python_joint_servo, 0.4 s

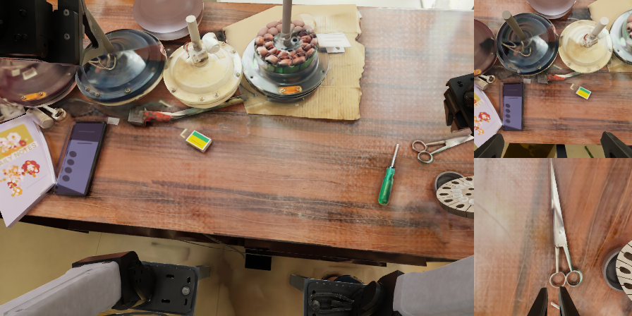R joints -21 106 80 -56 11 54, 333 -359 78, 5 -20 -98, -97 -24 0, 12. L joints 13 76 98 -84 6 10, 273 247 308, 47 1 -88, 2 -100 0, 92. Camera 59 4 546, 35 8 -93, 10 -99 -4
right.servo_j([-0.375, 1.850, 1.388, -0.978, 0.183, 0.940])
right.gripper.move(0.012)
left.servo_j([0.225, 1.324, 1.704, -1.459, 0.110, 0.180])
left.gripper.move(0.092)

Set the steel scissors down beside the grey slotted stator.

right.servo_j([-0.372, 1.822, 1.422, -1.051, 0.182, 0.938])
